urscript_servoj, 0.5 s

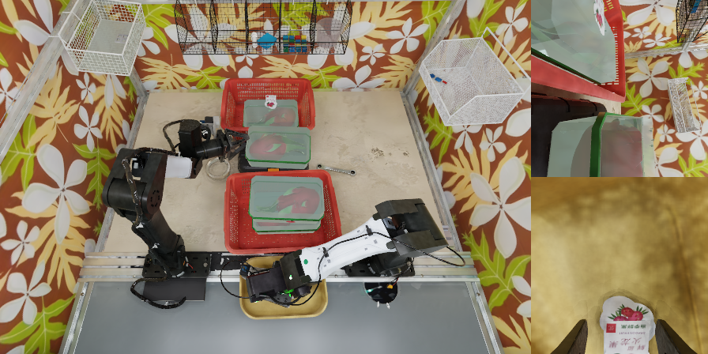R joints 104 98 58 -41 6 31, -64 6 32, 5 16 -99, 96 -29 0, 53. L joints -10 98 39 38 53 -65, 371 105 141, 41 -88 -22, -3 -25 97, 43. Camera -185 27 887, 49 1 -87, 0 -100 -1
servoj([1.8206, 1.7065, 1.0070, -0.7205, 0.0961, 0.5381]) # right
rq_move(109) # right
servoj([-0.1690, 1.7102, 0.6879, 0.6593, 0.9297, -1.1294]) # left
rq_move(138) # left

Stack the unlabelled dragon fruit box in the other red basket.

servoj([1.7713, 1.4501, 1.2002, -1.1057, 0.0900, 0.5532]) # right
rq_move(106) # right
servoj([-0.1686, 1.7084, 0.6828, 0.6644, 0.9138, -1.1181]) # left
rq_move(148) # left
